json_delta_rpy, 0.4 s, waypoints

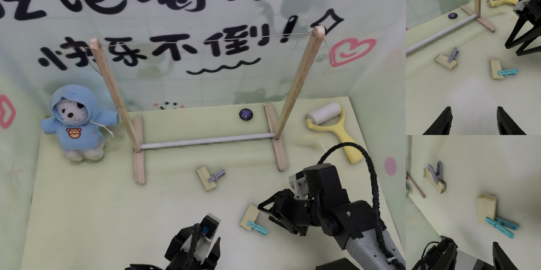R 174 -182 89, 21 59 -78, -49 -63 -60, 43. L 123 -25 141, 64 -45 -62, -60 -80 -2, 54. Camera 32 -18 852, 43 -2 -90, -7 -100 -1

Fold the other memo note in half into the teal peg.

{"right": {"position": {"x": 2.0, "y": 2.0, "z": 20.7}, "rotation": {"roll": -3.4, "pitch": 2.8, "yaw": -2.1}, "grip": 0.54}, "left": {"position": {"x": 6.6, "y": 18.2, "z": 15.1}, "rotation": {"roll": 0.7, "pitch": 2.7, "yaw": 1.1}}}
